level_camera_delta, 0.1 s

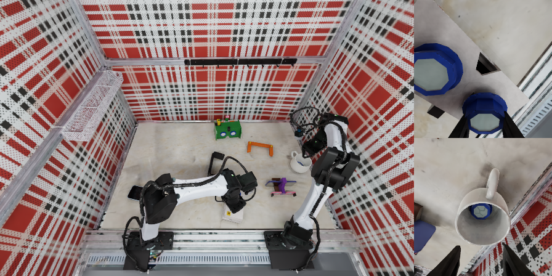R 536 751 499, 0 100 -1, 86 0 51, 45. L 120 794 247, 18 98 -5, 53 -13 -84, 38. Camera 885, 0 77 63, 100 0 0

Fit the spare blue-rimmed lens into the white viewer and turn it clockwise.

R500500500500500500499 L502499499500502495488
